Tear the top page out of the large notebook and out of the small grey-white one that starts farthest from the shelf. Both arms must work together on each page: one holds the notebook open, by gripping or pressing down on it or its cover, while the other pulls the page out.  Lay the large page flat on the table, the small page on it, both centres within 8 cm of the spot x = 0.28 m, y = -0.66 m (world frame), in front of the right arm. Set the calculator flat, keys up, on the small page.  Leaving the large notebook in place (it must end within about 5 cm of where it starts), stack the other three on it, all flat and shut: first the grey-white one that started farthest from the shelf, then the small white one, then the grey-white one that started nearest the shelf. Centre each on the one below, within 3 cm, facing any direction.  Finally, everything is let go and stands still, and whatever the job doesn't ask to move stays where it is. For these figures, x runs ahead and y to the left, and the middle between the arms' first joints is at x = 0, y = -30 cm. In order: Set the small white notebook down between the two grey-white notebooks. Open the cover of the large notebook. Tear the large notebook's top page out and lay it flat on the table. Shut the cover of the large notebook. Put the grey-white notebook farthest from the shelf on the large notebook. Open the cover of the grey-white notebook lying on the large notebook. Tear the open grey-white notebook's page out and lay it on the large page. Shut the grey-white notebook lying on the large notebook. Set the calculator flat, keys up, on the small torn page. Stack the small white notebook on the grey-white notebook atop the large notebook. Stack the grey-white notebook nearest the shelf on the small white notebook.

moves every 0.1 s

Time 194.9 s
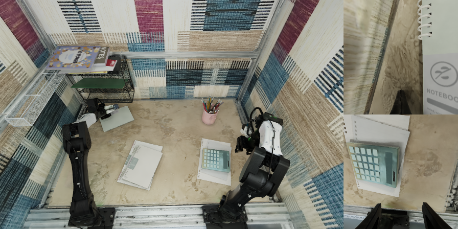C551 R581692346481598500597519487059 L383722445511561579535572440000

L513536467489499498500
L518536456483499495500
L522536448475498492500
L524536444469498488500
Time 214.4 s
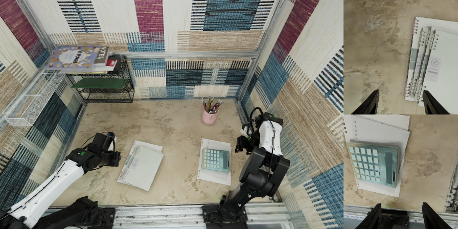C551 R581692346481598500597519487059 L421692338501591542600502493066

L474495504496490500510
L481497503497493500500
L486497504498494499520
L490496505499495498519
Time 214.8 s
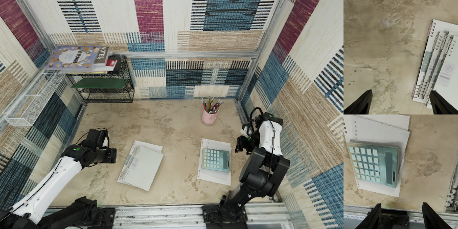C551 R581692346481598500597519487059 L414691340496592539600503503086

L491497504499495498509
L493498504499495498500
L494497504500496498500
L493497504500495498500
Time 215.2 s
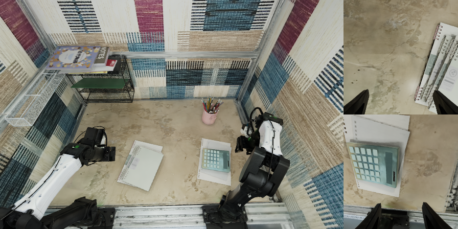C551 R581692346481598500597519487059 L411691341494592538600503507090

L493497505500495498500
L495496505501496498500
L497497503501497498500
L499496502
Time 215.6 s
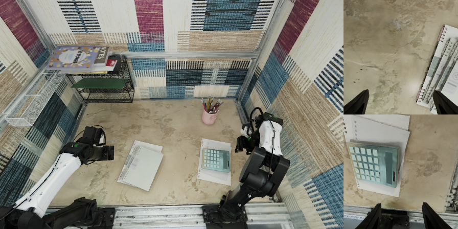C551 R581692346481598500597519487059 L409691341493593537599504510090

L500496502
L500496502
L501496502
L501496502
L501496502
L501497502
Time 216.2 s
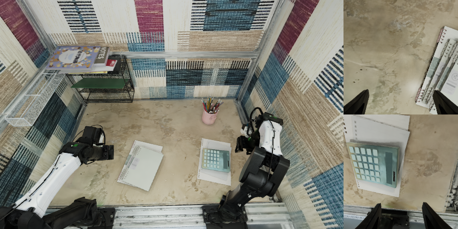C551 R581692346481598500597519487059 L409691342493592538599503511090

L500498501
hold
hold
hold
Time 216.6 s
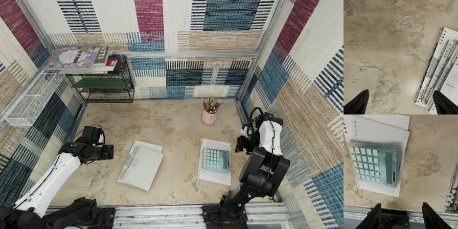C551 R581692346481598500597519487059 L409691342494592538599502512090

hold
hold
hold
hold
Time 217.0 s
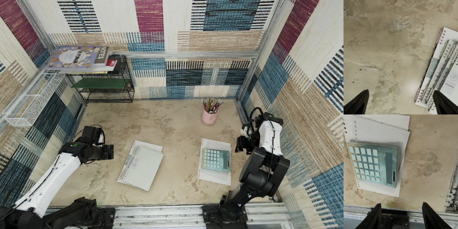C551 R581692346481598500597519487059 L409691342494592538599502512090

hold
hold
hold
hold
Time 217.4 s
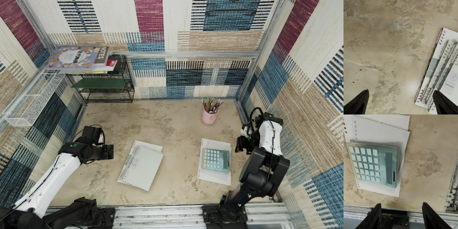C551 R581692346481598500597519487059 L409690342494592538599502512090

hold
hold
hold
hold
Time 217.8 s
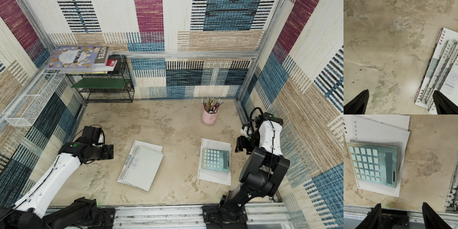C551 R581692346481598500597519487059 L409690342494592538599502512090

done
